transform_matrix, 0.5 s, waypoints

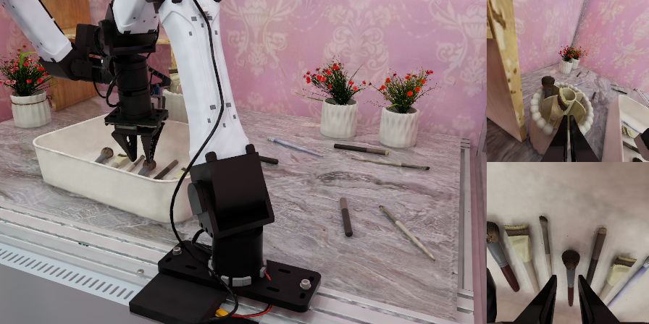R 240 9 42, 10 4 -99, 22 -97 -2, 31. L 468 95 132, 42 -90 -16, -84 -44 30, 4. Camera -438 -509 378, 84 38 -39, 41 -91 0
right matrix: 0.970 0.223 0.099 0.240 0.220 -0.975 0.042 0.009 0.106 -0.019 -0.994 0.042; gripper: 0.031
left matrix: 0.338 -0.844 0.416 0.468 -0.010 -0.445 -0.895 0.095 0.941 0.298 -0.159 0.132; gripper: 0.004

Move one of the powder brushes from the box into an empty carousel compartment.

right matrix: 0.970 0.226 0.095 0.237 0.224 -0.974 0.031 0.002 0.099 -0.009 -0.995 0.012; gripper: 0.030
left matrix: 0.394 -0.825 0.405 0.466 -0.021 -0.449 -0.894 0.096 0.919 0.344 -0.194 0.118; gripper: 0.005
